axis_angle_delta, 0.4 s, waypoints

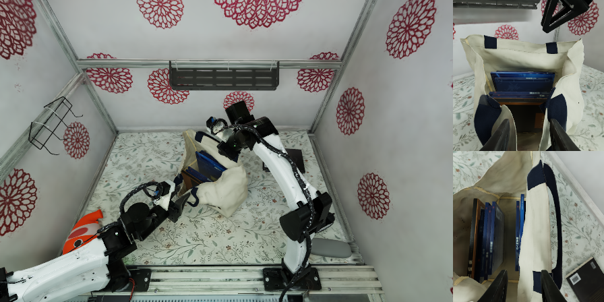R 376 -66 292, 42 40 -82, 80 -59 12, 35. L 235 85 219, 80 -57 -17, -58 -82 -1, 43. Camera -127 -68 881, 64 -1 -77, -1 -100 0

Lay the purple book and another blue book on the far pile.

right position: -1.8 5.6 -2.3; rotation: 0.23 0.94 -0.24 8.8; gripper: 3.4
left position: -0.1 -0.1 0.0; rotation: 0.52 0.85 0.03 0.2; gripper: 0.0
